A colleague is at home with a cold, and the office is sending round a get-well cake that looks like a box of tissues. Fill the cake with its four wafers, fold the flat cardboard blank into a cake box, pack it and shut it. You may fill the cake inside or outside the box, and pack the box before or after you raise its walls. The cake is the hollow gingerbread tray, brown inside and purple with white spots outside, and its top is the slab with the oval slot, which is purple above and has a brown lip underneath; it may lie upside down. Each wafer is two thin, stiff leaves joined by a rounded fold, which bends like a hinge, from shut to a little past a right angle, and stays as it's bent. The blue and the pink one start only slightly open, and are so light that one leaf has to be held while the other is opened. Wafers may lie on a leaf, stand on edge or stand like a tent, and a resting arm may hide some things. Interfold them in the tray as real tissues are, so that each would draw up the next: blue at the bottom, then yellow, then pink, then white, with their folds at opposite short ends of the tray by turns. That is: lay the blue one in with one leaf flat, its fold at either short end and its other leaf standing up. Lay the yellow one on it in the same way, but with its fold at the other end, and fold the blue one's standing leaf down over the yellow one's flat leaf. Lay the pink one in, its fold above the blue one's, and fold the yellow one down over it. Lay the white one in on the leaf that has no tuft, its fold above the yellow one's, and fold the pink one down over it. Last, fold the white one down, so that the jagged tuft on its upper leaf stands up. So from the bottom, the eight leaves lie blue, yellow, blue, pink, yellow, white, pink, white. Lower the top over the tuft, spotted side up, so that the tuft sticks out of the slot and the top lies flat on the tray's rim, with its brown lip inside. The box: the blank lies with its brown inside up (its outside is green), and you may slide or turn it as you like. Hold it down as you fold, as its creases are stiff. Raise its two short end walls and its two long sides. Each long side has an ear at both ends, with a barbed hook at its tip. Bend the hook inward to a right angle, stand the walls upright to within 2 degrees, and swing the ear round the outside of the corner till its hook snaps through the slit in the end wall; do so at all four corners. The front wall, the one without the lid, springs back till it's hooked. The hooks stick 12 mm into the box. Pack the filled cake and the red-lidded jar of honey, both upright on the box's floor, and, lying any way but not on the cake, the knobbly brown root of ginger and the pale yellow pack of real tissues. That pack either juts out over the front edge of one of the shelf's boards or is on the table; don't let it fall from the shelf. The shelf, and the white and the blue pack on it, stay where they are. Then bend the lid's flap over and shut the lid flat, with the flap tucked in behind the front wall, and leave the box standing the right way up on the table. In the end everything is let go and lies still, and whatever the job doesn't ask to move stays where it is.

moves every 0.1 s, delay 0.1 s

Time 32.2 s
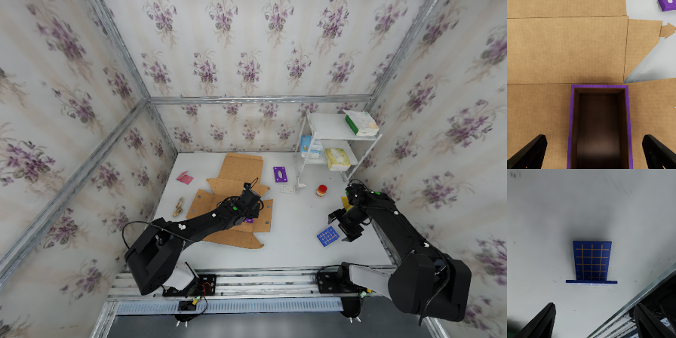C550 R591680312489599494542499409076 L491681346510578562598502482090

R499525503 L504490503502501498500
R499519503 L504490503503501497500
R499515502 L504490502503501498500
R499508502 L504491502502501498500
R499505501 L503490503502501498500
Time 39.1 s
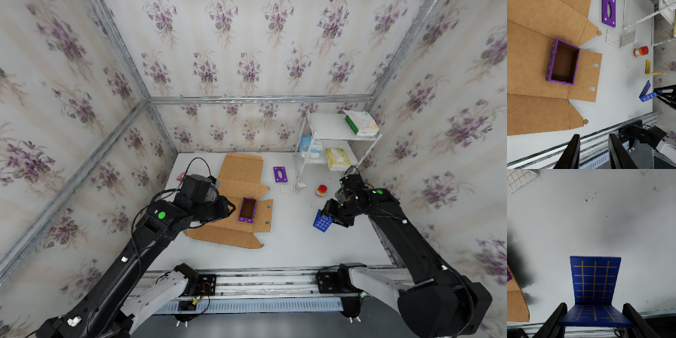C550 R577663323480596520589526463054 L480637319553574542581442501027

R477472525523472500500 L501507497495500500500
R477471525523473500500 L502507497495500500500
R476472525523473501500 L502506497495500500500
R475471524523473501500 L501506497495500501500
R474470524523472501500 L501507497495500501500
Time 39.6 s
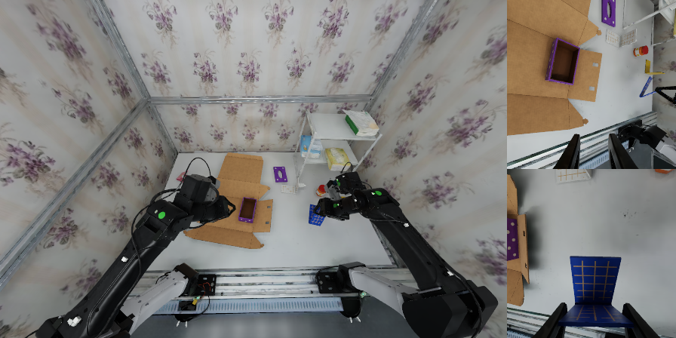C550 R570658327474593527596528493054 L480637319553574542581442501027

R473469523523472501500 L502507497495500500500
R473468522524472501500 L502508498495500500500
R471470521523472501500 L502508498495500500500
R471470520523473501500 L502508498495500501500
R477473519520480501500 L501508498495500501500
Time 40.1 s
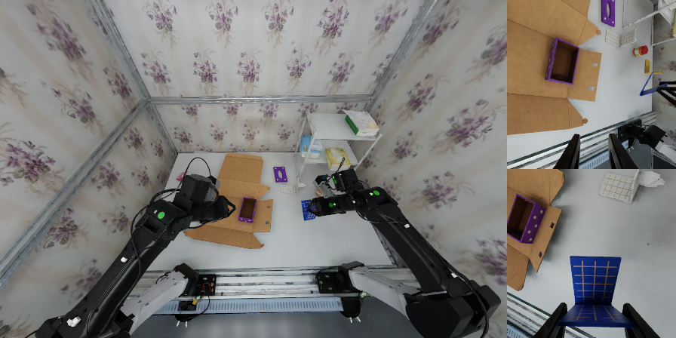C550 R560653330465588533592525532054 L480636319553574542581442501027

R485478517516487502500 L501508498495500501500
R491482516512493502500 L501508498495500501500
R493483515510495503500 L501508498495500501500
R493483514510496503500 L501508498495500501500
R493483514509497504500 L501506498496500500500
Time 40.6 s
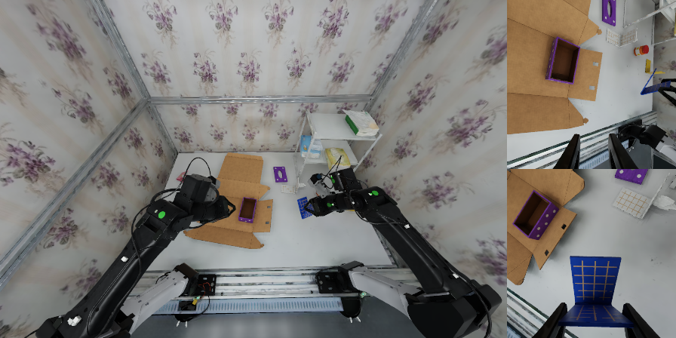C550 R558651330463586535588522541054 L480637319552575541582442501027

R493483515509497504500 L501504498
R493483515509497504500 L501502499
R493483515509497503500 L501502499
R494483515509498503500 L500502499
R494484515509498503500 L500502499
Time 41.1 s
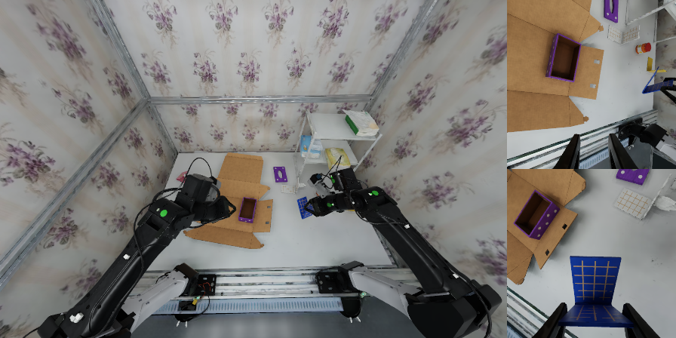C550 R558651330462586535588522542054 L481638318553575540582442502027

R494484514509498503500 L500502499
R494485514509498503500 L500502499
R494485514509498503500 L500502499
R494485514509498503500 L500502499
R494485514509498503500 L500502499
R494485514508498503500 L500502499
R494486512508498503500 L500502499
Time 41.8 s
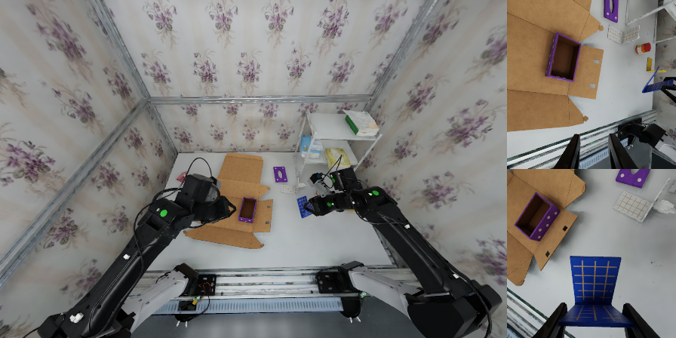C550 R558650331462585536588522542054 L481638318553575539581442502027

R495488509506498503500 L500502500
R497492506504498502500 L500502500
R497493505503498502500 L500502500
R498493505503499502500 L500502500
R498493505503499502500 L500502500
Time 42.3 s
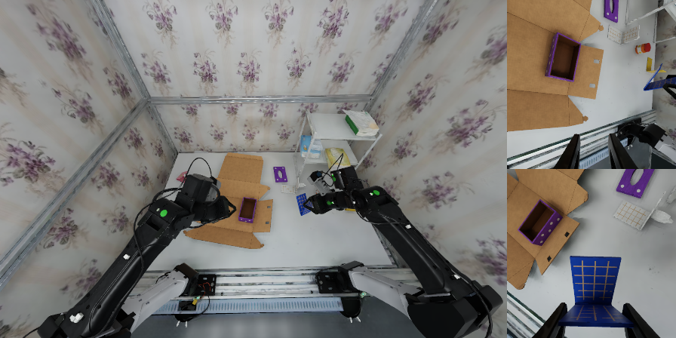C550 R557649333460583538587521544054 L481638318553575539581442503027

R498494505503499501500 L500502500
R498494505503499501500
R498494505503499501500
R498494506503500501500
R498494506503499501500
R498494505503500501500
R499495504
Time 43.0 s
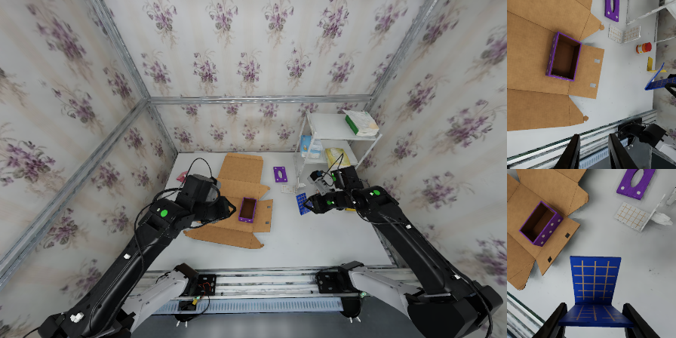C550 R557648333460583539587521544054 L481638318553576539581442503027

R499496504
R499496504
R499496504
R499496504
R499496504
R499496503
R499497503
R499497502
R499498502
R500498501
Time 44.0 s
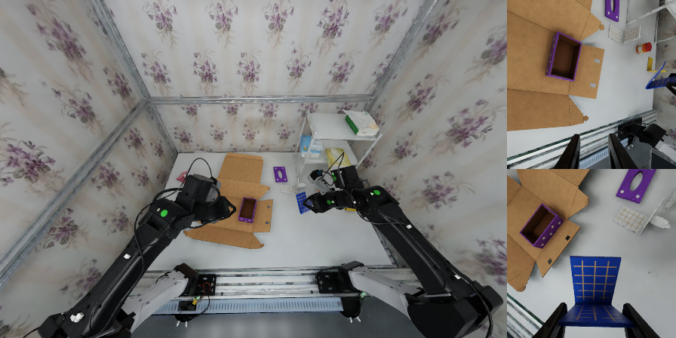C550 R557648334460582540587521545054 L481638318553576539581442503027

R492494502505493500500
R484491503509485499500
R477487504512479498500
R473486504514476498500
R472487504514476498500
R472489503515475498500
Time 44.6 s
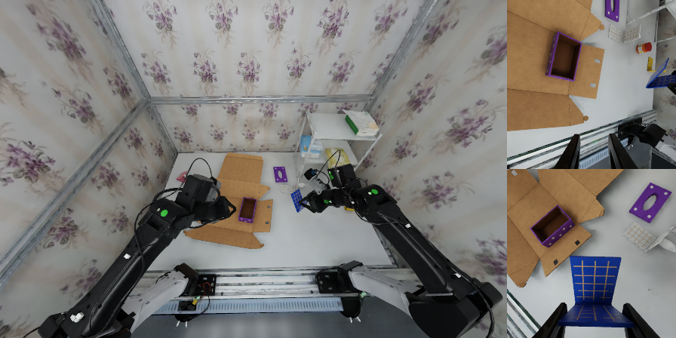C550 R550644334454579541577513562054 L481638318553576539581442503027

R472489503515475498500
R471489503515475498500
R470489502515475498500
R470490501516475498500
R470491500516475498500
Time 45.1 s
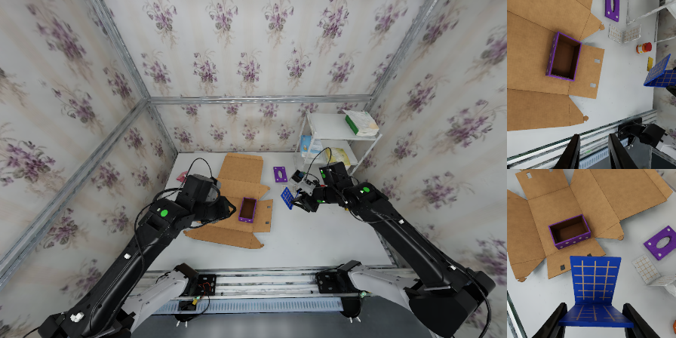C550 R540641335445574538555498584054 L481638318553576539581442503027

R470492500516475498500
R468492499516475498500
R468493499516475498500
R467494497516475499500
R467495497516475499500
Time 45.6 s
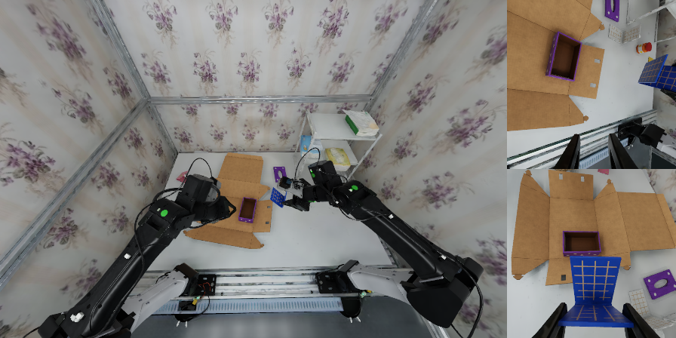C550 R528639334436570532527480594054 L481638318553576539581442503027

R467497496515474499500
R466498495515474499500
R466500494515475499500
R465502492515475500500
R465503492515475500500
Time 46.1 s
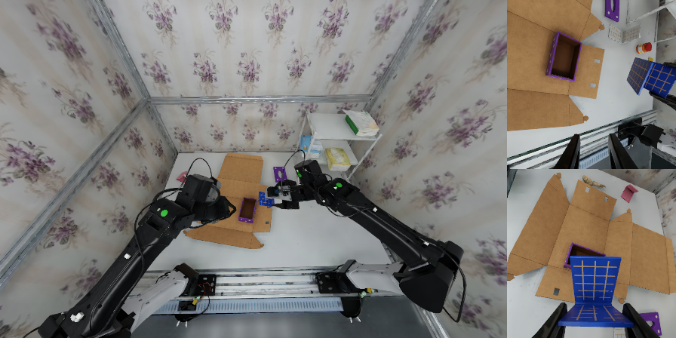C550 R515639332430567523496464593054 L481638318553576539581442503027

R465504492515475500500
R467504492515476501500
R469505491514477501500
R474505491511480501500
R476505492510482501500
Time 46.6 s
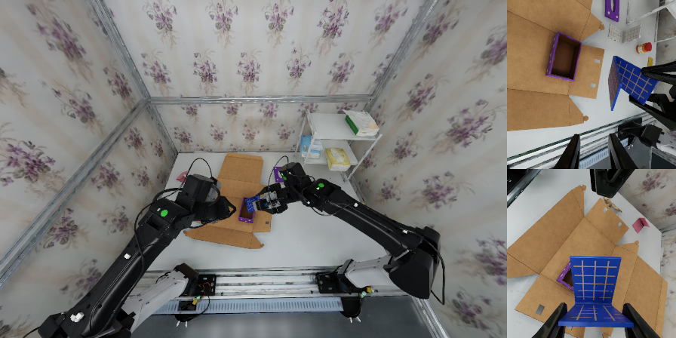C550 R502643328425565512467448579054 L481638318553576539581442503027

R481505493507486501500
R485504494506489501500
R490503496504492501500
R492501497502494501500
R494501498501496501500
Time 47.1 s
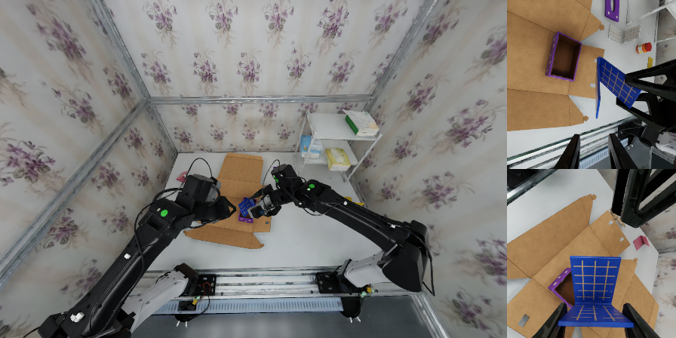C550 R498644326424565508458442570054 L481638318553576539581442503027

R496501498499497501500
R497502497
R497502497
R498503498
R498503498
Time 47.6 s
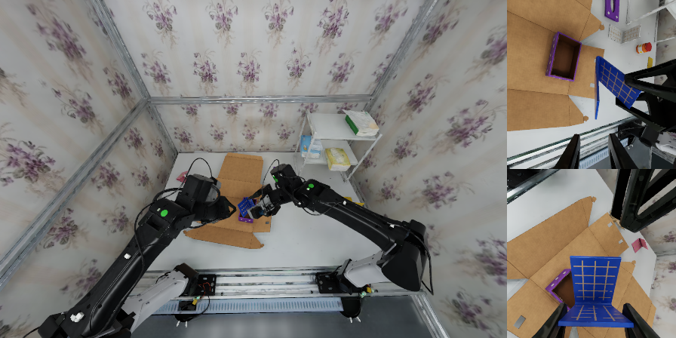C550 R497644326424564508457441569054 L481638318553576539581442503027

R498503498
R498503498
R498503498
R498502498
R499501499
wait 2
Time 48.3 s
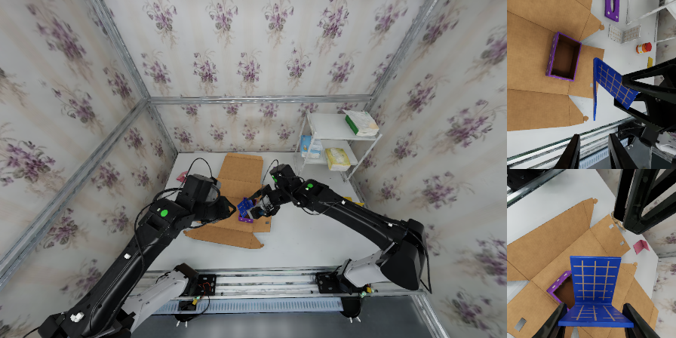C550 R497644326423564506457442569054 L481638318553576539581442503027

hold
L504505505
L508510510500502500500
L511514513
L512513513
L512510511
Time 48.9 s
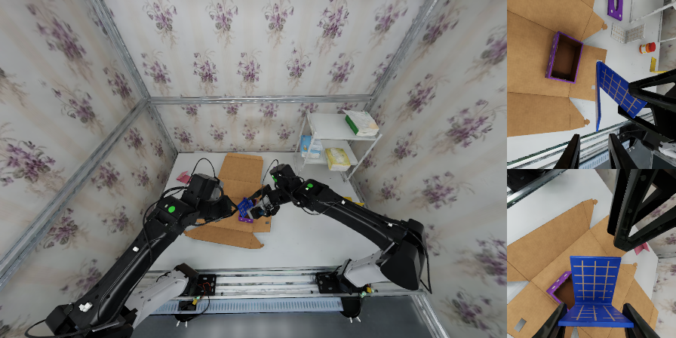C550 R496644326423564506457442569054 L482642321552577537582443504027

L512507509502502498500
L510504506
L508503504
L508503503
L508505503
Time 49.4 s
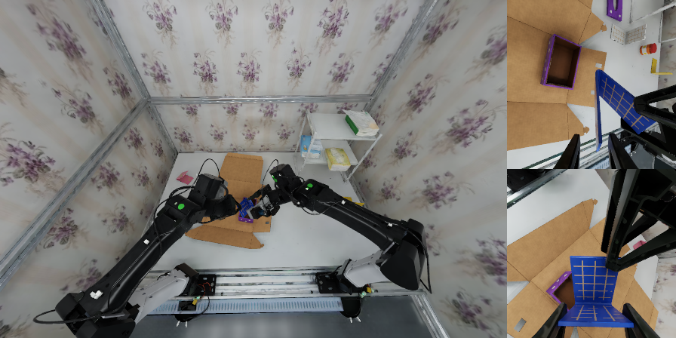C550 R496644326423564506457442569054 L485646324553576538581442502027

L508505503
L507505503
L506505503
L504503502
L503502501
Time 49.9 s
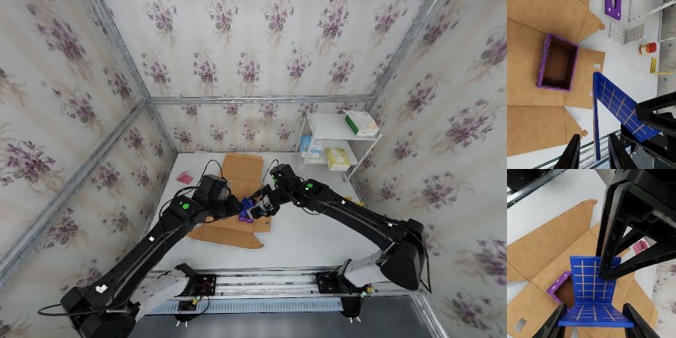C550 R496644326423564506457442569054 L487648325554575537581441502027

L502500501
hold
hold
hold
R500501500500500500490 L501500500500500501490
L501500500500499501490
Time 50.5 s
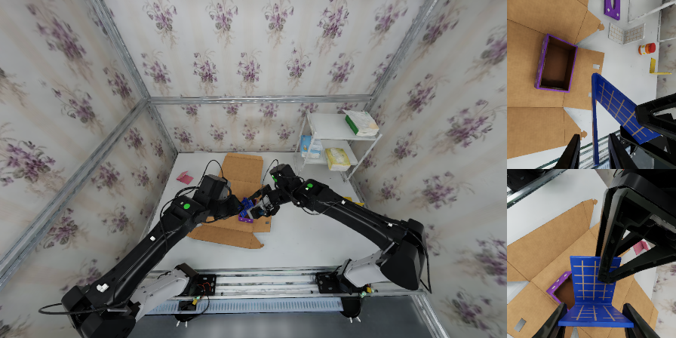C550 R496644326423564506457442569054 L488648325555575537581441501024

L500499500500499501484
L499499501501499500487
L499498501501499500490
L499498501
R502500500499498503490 L498499502503502498500
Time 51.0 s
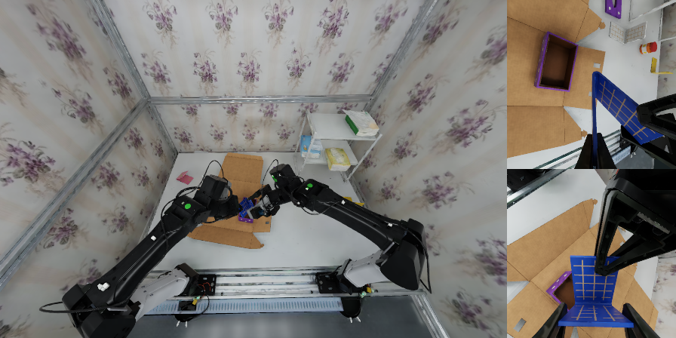C550 R496644326423564506457442569054 L488648325554576537581441502003

R503500501497495505490 L496501502505504495500
R504500501495492508490 L496502501506507492498
R504498500494490511490 L494501500508509491498
R505497499493489513490 L494500501509510490498
R505497499493489513490 L495500501509510490498
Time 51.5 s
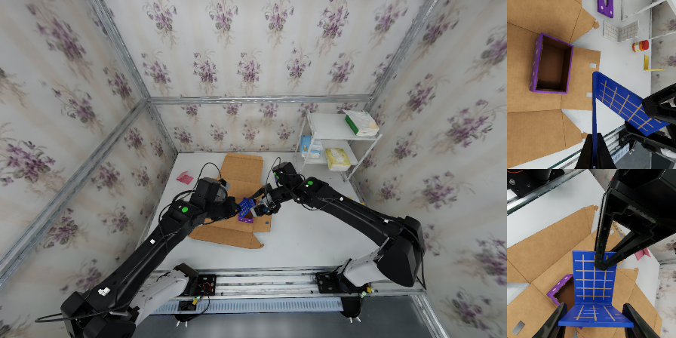C550 R498645327420560498456443569054 L487650325562569537576435495003

R505497499493489513490 L495500501509510490498
R505497499494489513490 L496500501509510490498
R505497499494489514490 L496499501510510489498
R505496498494489514490 L496499501510510489498
R504496498494490513490 L497498501509509490498
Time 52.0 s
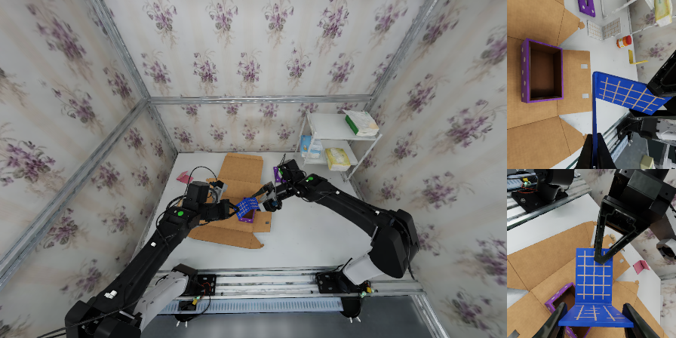C550 R500646329413547483456443569054 L485653326575556534564426480003

R504495498495491512490 L498496501508508491498
R504494497496492510490 L499495501507507493498
R503494496497494508490 L500494501506506494498
R502494496497495506490 L501494501504504495498
R501495496498496505490 L501494501504503496498
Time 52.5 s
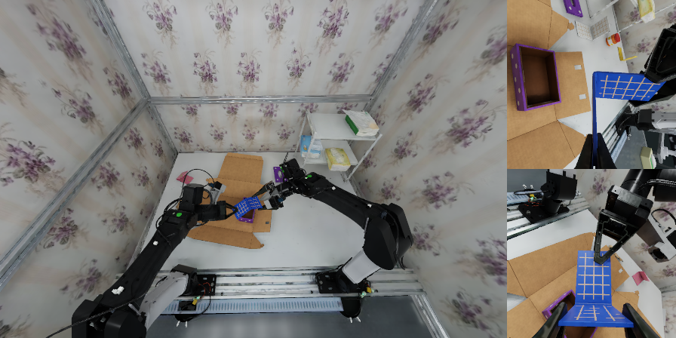C550 R501645330411539476456442569054 L484654326581550532558423473003

R501495496498496505490 L501494500503503497498
R500495496498497504490 L501494500502502497498
R500495495498497504490 L501494500502502497498
R500495496499497503490 L501494500502502497498
R500495496499497503490 L501494500502502497498
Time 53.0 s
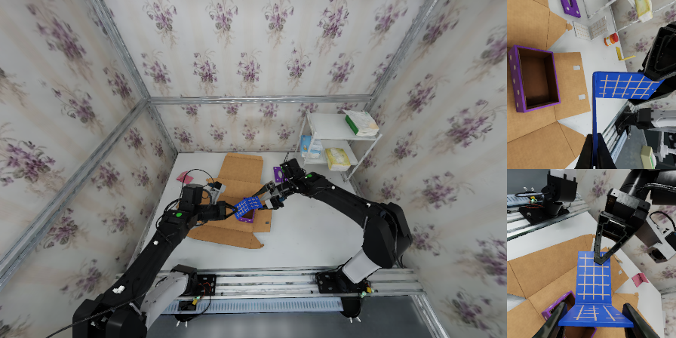C550 R502645330411537475457442569054 L484654326581549532557423471003

R500495496499497503490 L501494500502502497498
R500496496498498503490 L501494500502502497498
R500495496499498503490 L501495500502502497498
R500496496499498503490 L502495500502502498498
R500496496499498502490 L502495501
R500497496499498502490 L502495500
R500496496499498502490 L502495500
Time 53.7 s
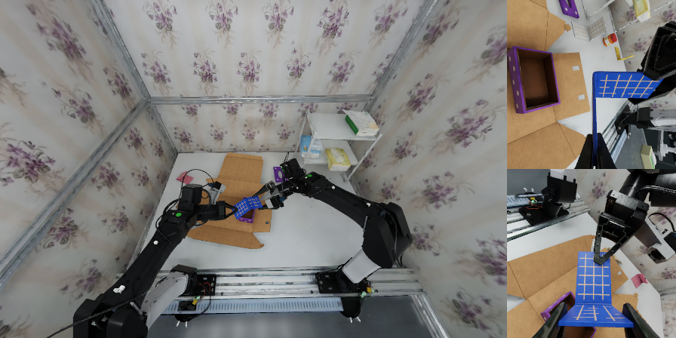C550 R502645330410537475457442569054 L484654326582548532556423470003

R500496496499498502490 L502495500
R500496496499498502490 L502495500
R501496497499498502490 L502495500
R501496497499498502490 L502495500
R501497497498498502490 L502495500
R500496496498498502490 L502495500
R502497497497496505490 L501497500503503495498
R503497498495493508490 L499499501505505493498
R504498499493492510490 L499501502506507491498
R504498499493492510490 L499501502506507491498
R504496498494493509490 L500498501506506492498
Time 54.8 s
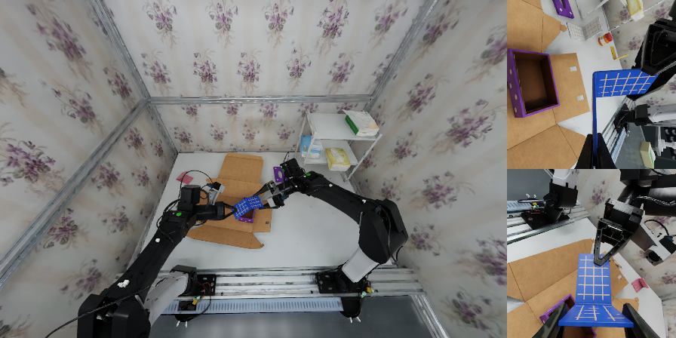C550 R503646331410530469457442569054 L483655327586542529550421465003

R503493497496494507490 L500495500506504493498
R502493497497495506490 L501494500505503495498
R502494496496496505490 L501495500504503496498
R502494496496497504490 L502495500502503496498
R501495496496497504490 L502496500502502497498
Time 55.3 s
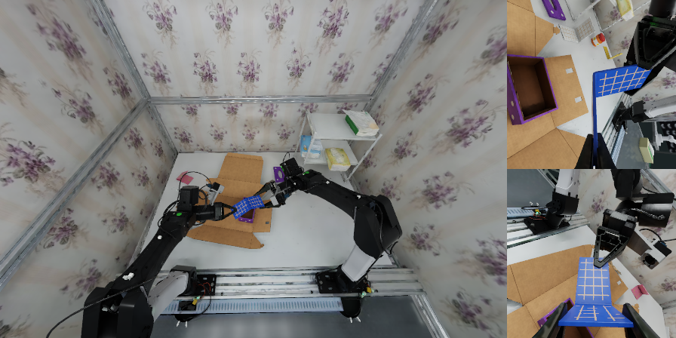C550 R503646331410526466457441568054 L482655327589537528546420461003

R500496496497498503490 L501496500502501497498
R500496497497498503490 L501496499
R500496497497498503490 L501496499
R501496497497498503490 L501496499
R500496497497498503490 L501496499
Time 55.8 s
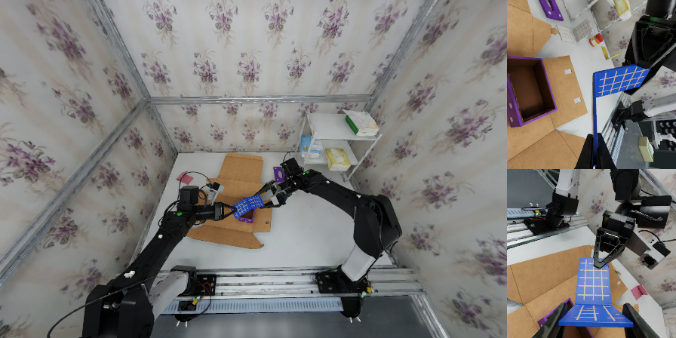C550 R504646331410525466457441568054 L483655327589536527544420460003

R500496497497498503490 L501496499
R500496496497498503490 L501496499
R500496497497498503490 L501496499
R500496497497498503490 L501496499
R500496497497498503490 L501496498
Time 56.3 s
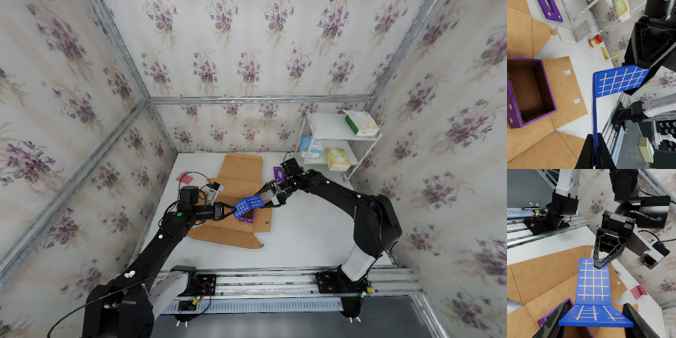C550 R504646331410525466457441568054 L483655327589535528544420459003

R500496497497498502490 L501497499
R500497497497498502490 L501497499
R500498498497499502490 L501498499
R500498498498499502490
R500498498498499502490
